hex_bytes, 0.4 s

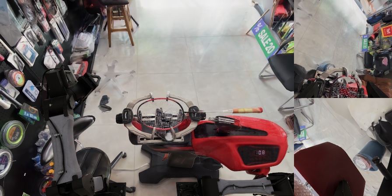R 668 1189 191, 31 73 61, -64 64 -43, 0. L -239 581 463, 32 51 80, 68 -71 18, 69. Camera 1902, -2 83 55, 100 2 0

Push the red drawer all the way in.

8918677207FF815806FFF8008008008008008003F4
